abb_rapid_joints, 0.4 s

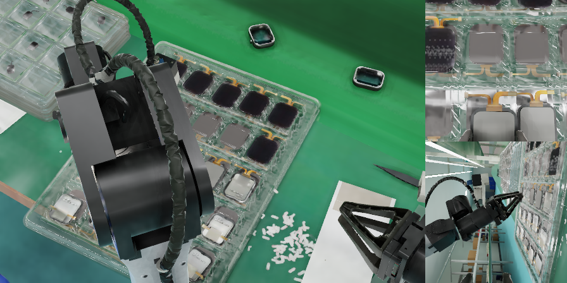R joints 17 109 20 84 -66 80, 254 81 121, 13 99 -3, 7 -4 -100, 24. L joints 52 95 45 -16 25 43, 268 377 40, 57 2 -82, 5 -100 1, 33. Camera -201 -10 864, 50 31 -81, 53 -85 0
T_ROB_R: MoveAbsJ [17.0,109.2,19.6,84.4,-65.7,80.4], vmax, fine, tool0;
T_ROB_R: g_MoveTo 23.5;
T_ROB_L: MoveAbsJ [51.8,94.9,45.2,-16.0,25.4,43.1], vmax, fine, tool0;
T_ROB_L: g_MoveTo 33.4;

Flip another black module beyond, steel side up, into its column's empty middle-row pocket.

T_ROB_R: g_MoveTo 24.3;
T_ROB_L: MoveAbsJ [51.9,95.1,45.7,-14.1,24.8,42.9], vmax, fine, tool0;
T_ROB_L: g_MoveTo 23.4;
